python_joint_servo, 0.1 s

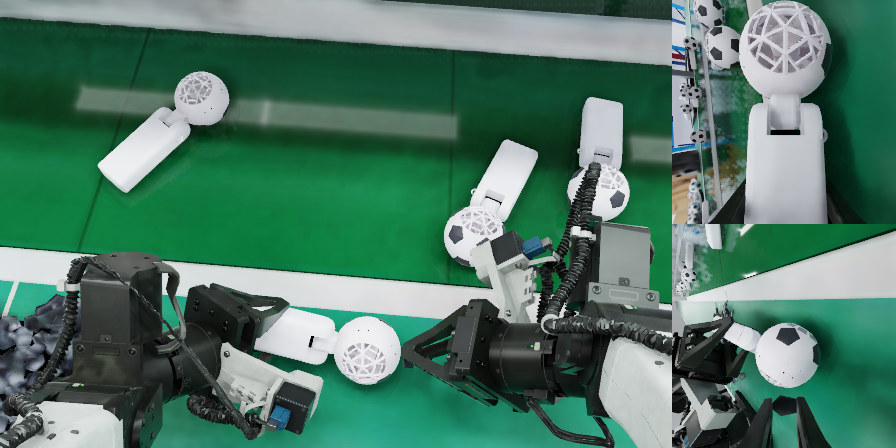R joints -3 77 34 -32 -50 11, 233 -57 76, 20 76 -61, -1 -63 -78, 17. L joints 2 67 13 9 36 104, 258 85 47, 58 -57 -58, -60 18 -78, 44. Camera -20 -5 709, 52 5 -85, 10 -100 0
right.servo_j([-0.044, 1.348, 0.587, -0.551, -0.880, 0.186])
right.gripper.move(0.017)
left.servo_j([0.034, 1.170, 0.222, 0.151, 0.627, 1.817])
left.gripper.move(0.044)

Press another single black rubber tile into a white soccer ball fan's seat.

right.servo_j([-0.027, 1.408, 0.611, -0.527, -0.876, 0.208])
right.gripper.move(0.000)
left.gripper.move(0.000)
